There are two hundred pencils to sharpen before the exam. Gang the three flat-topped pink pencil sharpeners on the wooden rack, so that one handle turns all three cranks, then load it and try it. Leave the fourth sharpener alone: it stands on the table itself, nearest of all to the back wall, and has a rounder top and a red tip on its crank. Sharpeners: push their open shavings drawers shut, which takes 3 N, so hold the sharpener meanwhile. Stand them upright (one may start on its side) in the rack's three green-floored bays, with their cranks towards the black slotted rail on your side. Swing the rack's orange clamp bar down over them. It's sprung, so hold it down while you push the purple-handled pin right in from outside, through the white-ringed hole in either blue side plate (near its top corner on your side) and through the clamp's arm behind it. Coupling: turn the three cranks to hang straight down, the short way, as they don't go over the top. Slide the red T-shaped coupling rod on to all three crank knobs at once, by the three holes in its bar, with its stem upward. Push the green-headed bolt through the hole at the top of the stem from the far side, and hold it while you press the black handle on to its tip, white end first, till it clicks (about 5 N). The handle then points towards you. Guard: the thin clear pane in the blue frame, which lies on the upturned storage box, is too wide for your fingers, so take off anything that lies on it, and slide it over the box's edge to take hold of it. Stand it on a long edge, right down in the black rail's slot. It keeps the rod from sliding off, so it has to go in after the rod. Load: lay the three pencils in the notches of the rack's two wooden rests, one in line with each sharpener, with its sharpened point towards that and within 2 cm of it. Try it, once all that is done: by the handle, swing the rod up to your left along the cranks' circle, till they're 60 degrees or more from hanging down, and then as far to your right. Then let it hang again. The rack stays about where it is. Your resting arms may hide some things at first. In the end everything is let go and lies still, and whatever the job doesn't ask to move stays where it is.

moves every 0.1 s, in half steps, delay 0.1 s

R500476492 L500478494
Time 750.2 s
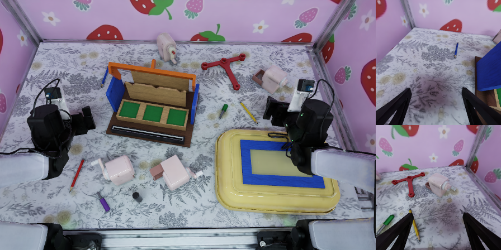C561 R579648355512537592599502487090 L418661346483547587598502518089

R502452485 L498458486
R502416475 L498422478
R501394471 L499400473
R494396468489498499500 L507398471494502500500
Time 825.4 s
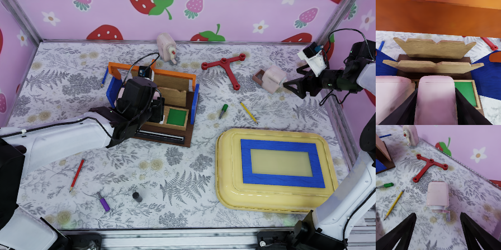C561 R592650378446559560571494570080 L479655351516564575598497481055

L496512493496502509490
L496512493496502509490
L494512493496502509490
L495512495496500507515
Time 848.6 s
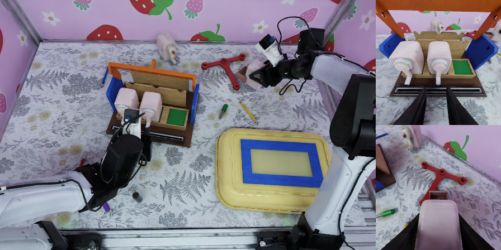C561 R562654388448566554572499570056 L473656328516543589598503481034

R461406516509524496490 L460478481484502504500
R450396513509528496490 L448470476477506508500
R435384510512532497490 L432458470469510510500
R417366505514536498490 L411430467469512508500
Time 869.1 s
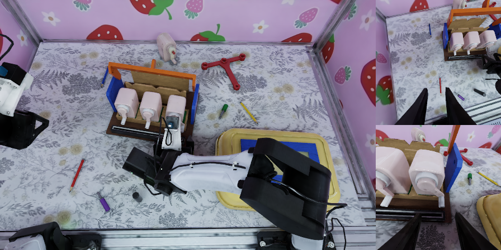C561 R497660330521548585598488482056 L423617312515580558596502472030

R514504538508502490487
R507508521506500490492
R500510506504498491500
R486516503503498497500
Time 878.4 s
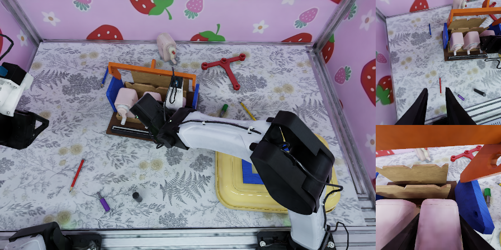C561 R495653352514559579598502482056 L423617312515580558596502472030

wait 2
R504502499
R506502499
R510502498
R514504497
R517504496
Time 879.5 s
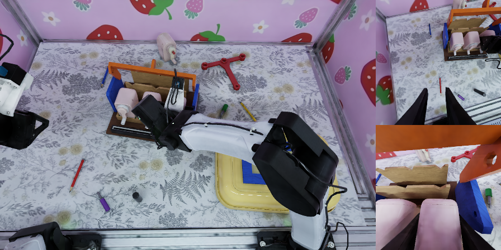C561 R495653352512558581598504482056 L423617312515580558596502472030

R517506494495500495490
R515506494494500491490
R515508494493502489490
R511508495492502485490
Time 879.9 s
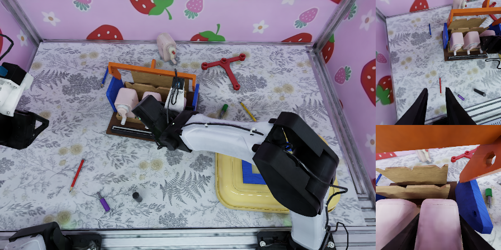C561 R495653352512558581598505482056 L423617312515580558596502472030

R508508498494502483490
R506508499494502483490
R505510497496502483490
R507510496496502484490
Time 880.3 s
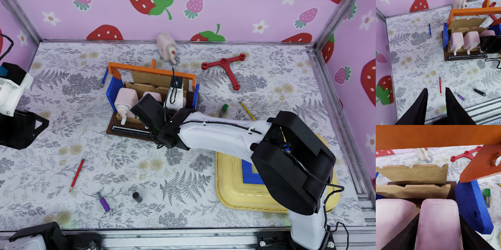C561 R495653352514559580598501482056 L423617312515580558596502472030

R507508496497502486490
R507508496497500488506
R507510496497500488500
R507510496497500488500
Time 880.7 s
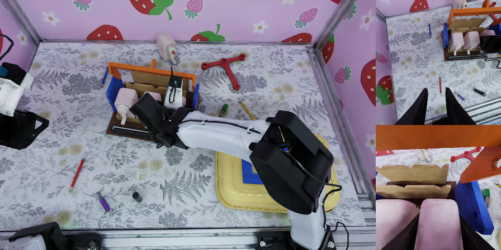C561 R495653353514559579598500482056 L423617312515580558596502472030

R507508496497500488500
R507510496498500490500
R507508496498500492515
R507508496498500492515
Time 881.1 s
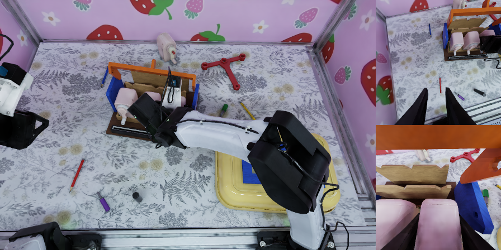C561 R495654352516559579598497482059 L423617312515580558596502472030

R503500495499500496510
R494478500503502505500
R492466492506502507500
R492458484506504509500
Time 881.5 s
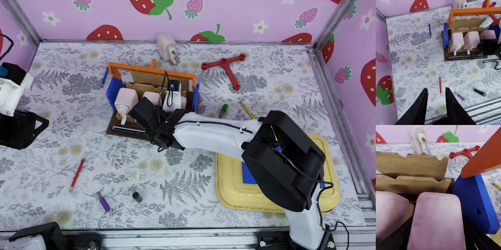C561 R496657351519561577598490483070 L423617312515580558596502472030

R490450478506504509500
R489442474507504511500
R486428469510504514500
R483416465510504516500
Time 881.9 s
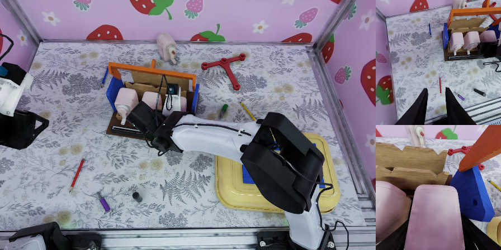C561 R496658348521562576598486483071 L423617312515580558596502472030

R483412467511504518500
R485416475513504517500
R485424489513504519500
R485430498513504519500
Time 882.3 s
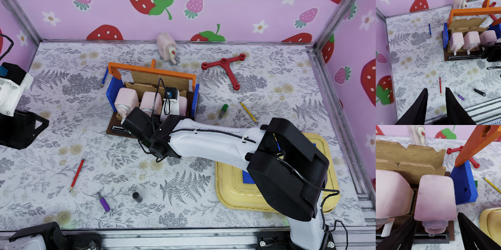C561 R496655342522562575598485484071 L423617312515580558596502472030

R484434502513504519500
R483434504513504519500
R483434504513504519500
R483436504514504521500
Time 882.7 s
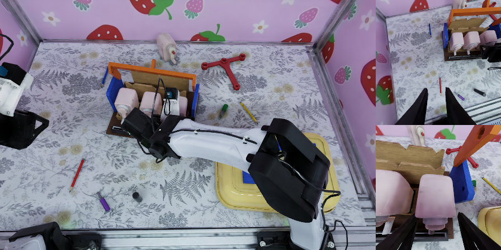C561 R496655342523562575597485483071 L423617312515580558596502472030

R481440505513502519500
R483454506511502518500
R487476505507500511500
R490498502
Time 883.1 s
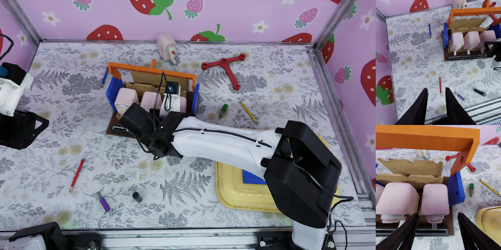C561 R495647342520560578598492481071 L423617312515580558596502472030

R494508501
R494508500
R498510499
R500510498
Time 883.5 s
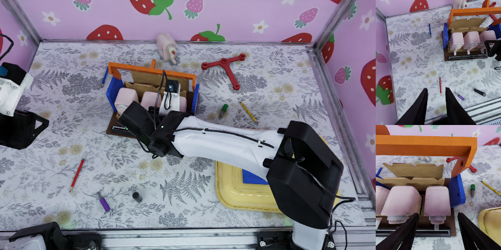C561 R494645343518559579598495481071 L423617312515580558596502472030

R500510498
R501512498
R501512498
R501512498
R501510498
R502506477501500496500
R504500458505500497500
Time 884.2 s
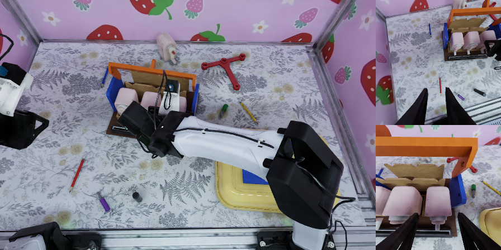C561 R494646342518559579598495481071 L423617312515580558596502472030

R500502442515498494500
R498494443524500496500
R493500465530502503500
R488510486531504509500
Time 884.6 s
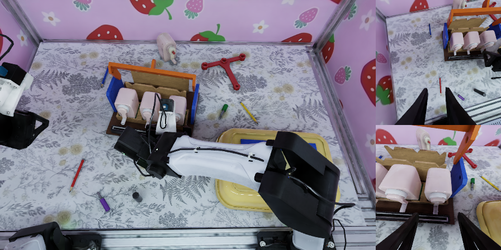C561 R493652332518556581598489486071 L423617312515580558596502472030

R492530500527506510500
R493544506521508509500
R493550504514506507500
R498544515509506504483
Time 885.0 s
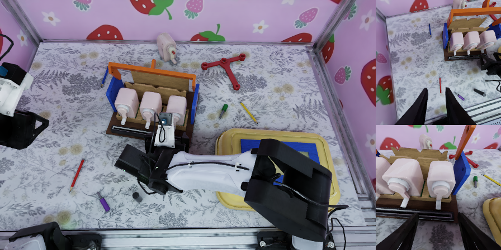C561 R491657330516548586599493485071 L423617312515580558596502472030

R502530524509506504483
R503518528509506504491
R508512531506506500484
R513508536506506499484
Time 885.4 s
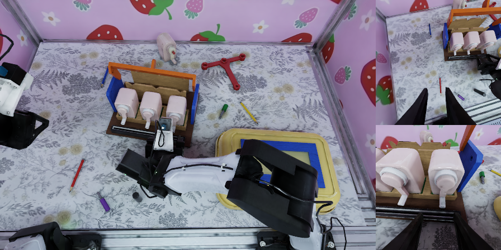C561 R490662330515546587599496485051 L423617312515580558596502472030

R516504537503504497492
R514504531503504495500
R512506522503502495500
R510508516
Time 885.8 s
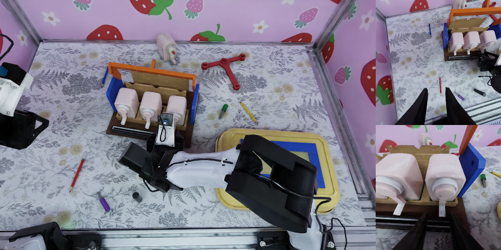C561 R491662334516545588599497484039 L423617312515580558596502472030

R505510511
R502510510
R501510510
R497506511
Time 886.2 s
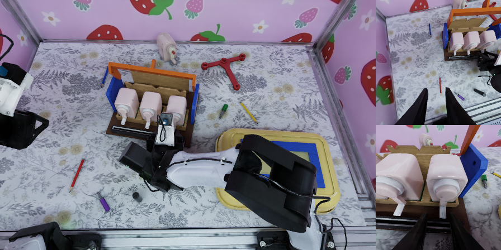C561 R490662334515545588599497485039 L423617312515580558596502472030

R497502513
R497498513
R501500512
R502500510
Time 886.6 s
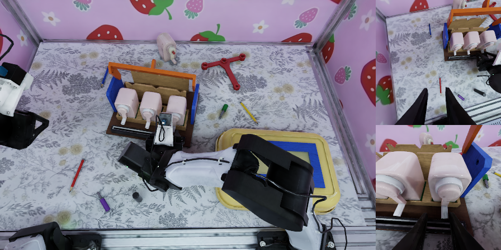C561 R490663335515545588599497485039 L423617312515580558596502472030

R505502511
R505502511
R504500509
R506500507
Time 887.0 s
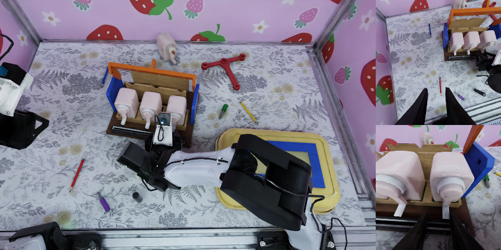C561 R489663335516545588599496484039 L423617312515580558596502472030

R505498505
R503498503
hold
hold
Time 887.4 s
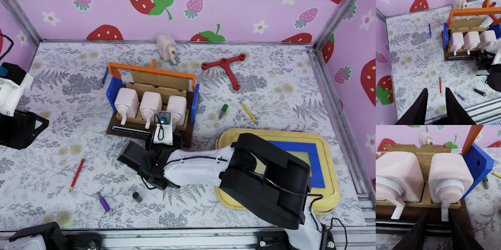C561 R490663336517544588599495483039 L423617312515580558596502472030

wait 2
R500500500498500500492
R500500500498500500492
R500500500500500500495
hold
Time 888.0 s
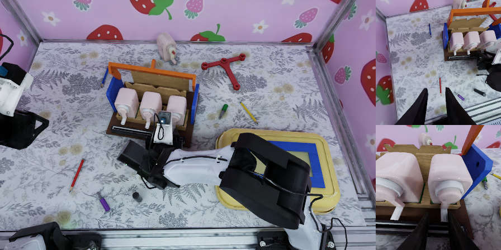C561 R490663336517544588598495483032 L423617312515580558596502472030

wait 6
L522496521510500499500
L544492543518500499500
L539492540518498499500
L538488550522492498500
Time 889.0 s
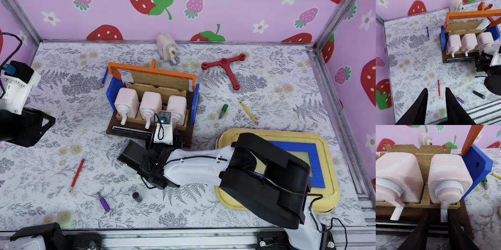C561 R490663336517544588598495483031 L427618315517578560595502469030

L534484561528488497500
L547484573532488496500
R500502500498500500512 L547484581532488494500
R500502500500500500512 L544484590529484493500
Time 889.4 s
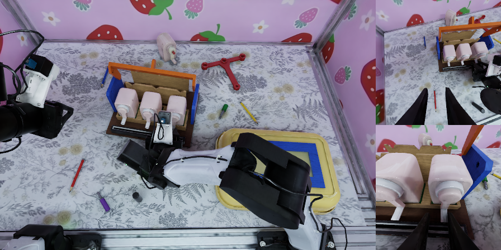C561 R490663336517544588598495483034 L435618322518572567595504470030

R500502500500500500507 L542486591527484493500
L542490592523486492500
L542490591521486493500
L542490591520486491500
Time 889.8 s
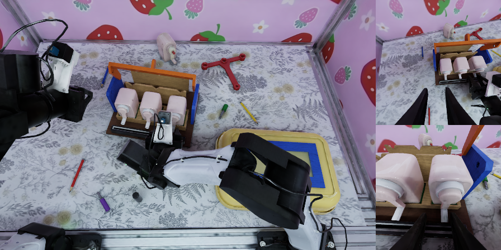C561 R490663336517544588598495483043 L444619334518566573596504473030

R502496491 L544484592518488491495
R504492483 L545474596518488491495
R506488476 L545468596516490492494
R506478466 L546472593511492493494
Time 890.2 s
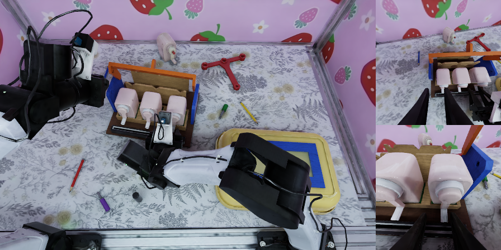C561 R490663336518544588598495483043 L451623346517564575597502476025

R503466456 L545480590503492497494
R501454454 L544486584500492498494
R498438459500500502500 L546496577492494502494
R493428465499498504500 L545506571483494504494
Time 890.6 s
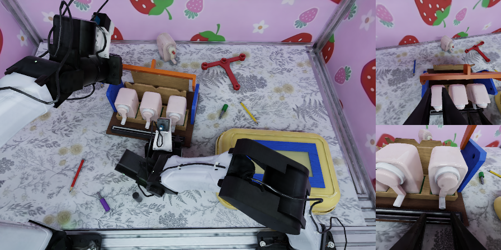C561 R490663330518545587598492484043 L459622360517564575597500478017

R490424469 L543510563479496507494
R472430455493488504500 L532514545479496507495
R458438439486478502500 L523518525481496507495
R463452445486480502500 L511516510485496506495
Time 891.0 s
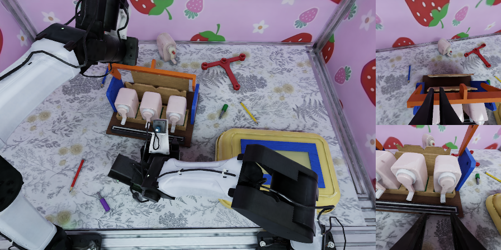C561 R486656324514547587599492488043 L467623372516571569598500478006

R458458441482476501500 L506510500491496506495
R453462436479472497500 L501508498495496505500
R456464441479474499500 L501504498
R450462432477470500500
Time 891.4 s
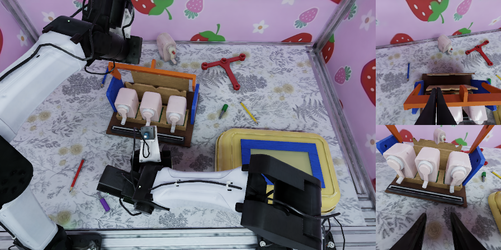C561 R481655317507553585599490498043 L467624372514574566598500478000

R449462428475468498500 L503500503
R455462437477472498500 L503500503500498502507
R449462430477468498500 L503500503
R450468424474466496500
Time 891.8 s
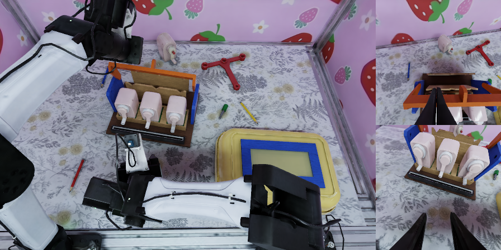C561 R473653308497561579599489512043 L467624372513574566598501479000

R458474432477470498500
R453480427476468496500
R452488424474466494500
R456492433476470494500
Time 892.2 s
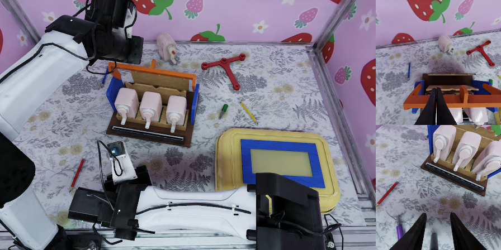C561 R465650299487568572596490527043 L467624373512574566598502480000

R455508427475468492500
R456524425475466490500
R461526429477468489500
R462524433477470491495
